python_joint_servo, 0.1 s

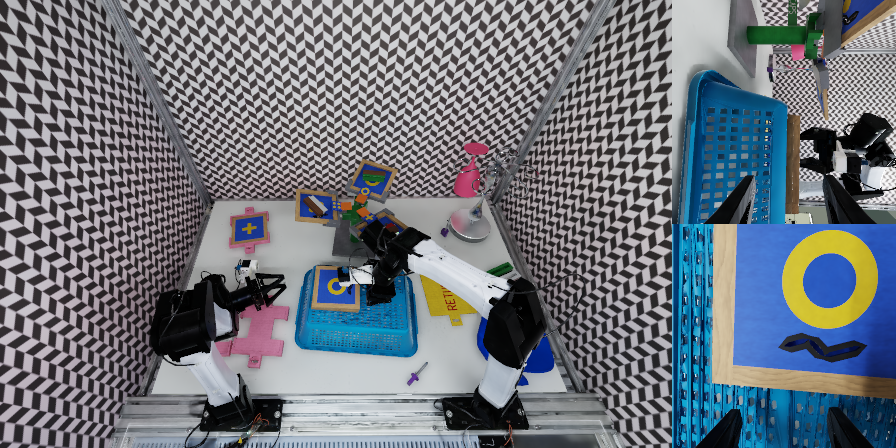R joints 40 105 90 -64 -15 -51, 271 -26 132, -3 30 -95, 100 3 -2, 60. L joints 17 105 23 68 81 -76, 314 226 110, 43 -90 -4, 3 -3 100, 50. Camera -107 58 905, 63 1 -78, -1 -100 -1
right.servo_j([0.690, 1.835, 1.577, -1.123, -0.258, -0.888])
right.gripper.move(0.060)
left.servo_j([0.301, 1.832, 0.402, 1.180, 1.420, -1.329])
left.gripper.move(0.050)

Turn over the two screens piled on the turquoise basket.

right.servo_j([0.690, 1.831, 1.535, -1.080, -0.244, -0.873])
